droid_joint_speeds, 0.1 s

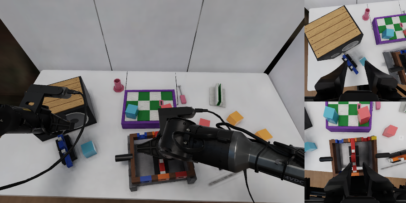R joints 64 90 -62 -20 57 69, 201 -51 151, 30 3 -95, 8 -100 -1, 31. L joints -9 63 -43 4 45 -4, 263 272 183, 45 -6 -89, -13 -99 0, 49. Camera 3 -16 637, 61 1 -79, 1 -100 0

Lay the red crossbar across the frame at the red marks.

[0.11, 0.02, -0.02, -0.02, 0.02, 0.00, 0.68, 0.00, 0.00, 0.00, 0.00, 0.00, 0.00, 0.50]
